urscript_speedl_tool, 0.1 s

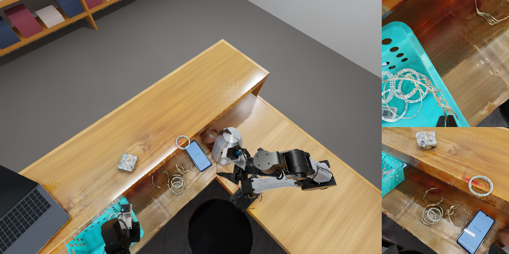R 115 706 208, -83 52 23, 27 1 96, 79. L -251 928 20, -7 86 51, 100 5 5, 4. Camera 1092, 0 89 45, 100 0 0

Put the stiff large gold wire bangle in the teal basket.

speedl(in_tool([0.000, 0.000, 0.000, 0.00, 0.00, 0.00]), a=5) # right
rq_move(41) # right
speedl(in_tool([-0.056, -0.060, 0.004, -0.06, -0.04, -0.05]), a=5) # left
rq_move(255) # left
